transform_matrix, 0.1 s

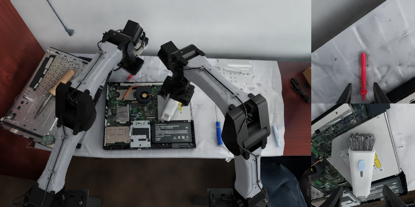R 344 -94 81, -9 4 -99, -42 -91 0, 63. L 504 64 36, 20 -13 -97, -57 -82 -1, 35. Camera 4 5 852, 39 -4 -92, -1 -100 4
right matrix: 0.901 -0.424 -0.092 0.344 -0.422 -0.906 0.044 -0.094 -0.102 -0.001 -0.995 0.081; gripper: 0.063
left matrix: 0.798 -0.568 0.203 0.504 -0.553 -0.823 -0.129 0.064 0.240 -0.009 -0.971 0.036; gripper: 0.035

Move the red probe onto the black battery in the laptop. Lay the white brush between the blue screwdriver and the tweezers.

right matrix: 0.903 -0.423 -0.082 0.345 -0.421 -0.906 0.039 -0.094 -0.091 -0.001 -0.996 0.075
left matrix: 0.800 -0.565 0.204 0.504 -0.550 -0.825 -0.130 0.064 0.241 -0.008 -0.970 0.030; gripper: 0.034
